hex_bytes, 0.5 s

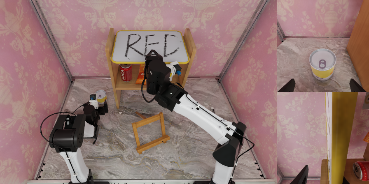R 59 429 554, 2 -2 100, -6 100 2, 45. L -255 796 575, -2 23 97, 100 0 3, 91. Camera 882, 0 77 63, 100 0 0

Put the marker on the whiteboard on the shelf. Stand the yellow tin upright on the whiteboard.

7F87FD7887FD7F07FA827800800800800800800011
